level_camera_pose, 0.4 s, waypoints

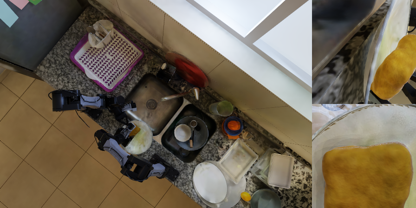R -158 1290 -93, 49 84 23, 71 -23 -67, 49. L -182 1292 -30, 49 45 -75, 27 -89 -36, 4. Camera 1473, 0 100 7, 100 0 0
R461823227549584523571477433049 L455823243549545425527411464004

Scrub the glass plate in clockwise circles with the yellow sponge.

R473825226561575527568469433010 L451829245548554431538416461000
